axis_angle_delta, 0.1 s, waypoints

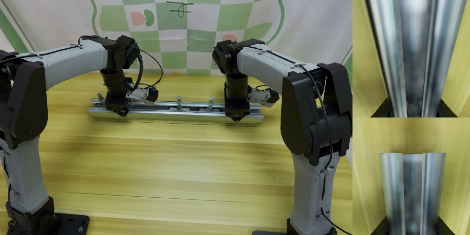R 373 -178 29, 0 -17 -99, -100 -2 1, 53. L 364 177 31, 0 2 -100, -100 -3 0, 53. Camera -52 -44 695, 50 7 -86, 9 -100 -3

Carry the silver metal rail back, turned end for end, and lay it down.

right position: 0.0 0.0 -0.3; rotation: -0.30 0.61 -0.74 2.0; gripper: 9.2
left position: -0.1 0.0 -0.4; rotation: -0.03 0.58 -0.81 1.8; gripper: 9.2
